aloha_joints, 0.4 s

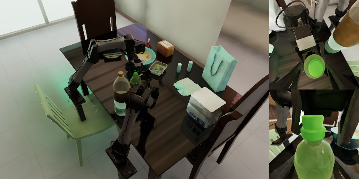R joints 25 127 65 60 -71 -3, 364 38 134, -10 100 0, 100 10 0, 75. L joints -20 130 132 -90 49 83, 368 40 201, -24 -71 -67, -96 28 5, 63. Camera -199 -711 1038, 41 56 -72, 80 -60 0
[-0.357, 2.265, 2.313, -1.570, 0.853, 1.457, 0.69, 0.436, 2.220, 1.141, 1.044, -1.240, -0.047, 0.81]

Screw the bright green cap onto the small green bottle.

[-0.355, 2.247, 2.313, -1.558, 0.869, 1.452, 0.69, 0.434, 2.224, 1.142, 1.021, -1.253, -0.041, 1.00]
